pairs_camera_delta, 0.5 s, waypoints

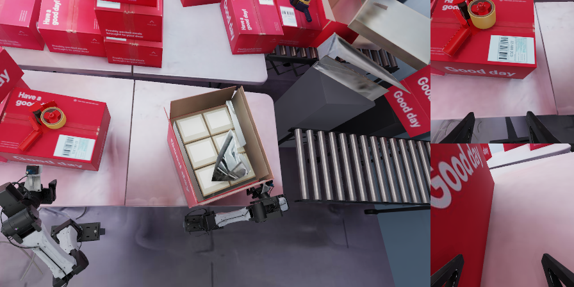R 213 208 1449, -48 -74 47, 81 -17 56, 94. L -636 145 964, -18 -41 89, 97 8 23, 61. Camera 1415, 24 -31 -92

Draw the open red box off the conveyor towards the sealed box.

R: position x=-4 y=+0 z=+0 rotation rx=-0.5 ry=-1.2 rz=-0.1 grip=+1 | L: position x=+0 y=+0 z=+0 rotation rx=-0.1 ry=+0.0 rz=-0.1
